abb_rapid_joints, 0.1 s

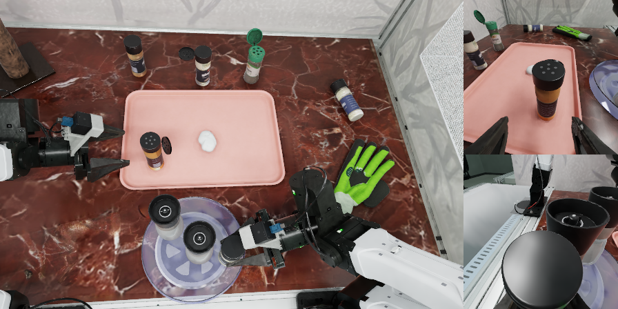R joints 30 68 14 7 -66 -44, 106 -65 97, -21 93 -29, 97 22 1, 37. L joints 0 100 43 1 70 55, 326 149 91, 20 -94 -28, -98 -21 0, 66. Camera 7 -1 711, 43 -11 -89, -6 -99 10
T_ROB_R: MoveAbsJ [29.8,67.5,14.0,7.2,-66.2,-44.1], vmax, fine, tool0;
T_ROB_R: g_MoveTo 37.3;
T_ROB_L: MoveAbsJ [0.4,99.9,43.3,0.8,70.1,54.7], vmax, fine, tool0;
T_ROB_L: g_MoveTo 65.6;

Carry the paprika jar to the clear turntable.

T_ROB_R: MoveAbsJ [28.9,73.4,12.8,13.8,-67.8,-47.1], vmax, fine, tool0;
T_ROB_R: g_MoveTo 0.0;
T_ROB_L: MoveAbsJ [-5.2,104.9,47.7,3.9,70.1,54.6], vmax, fine, tool0;
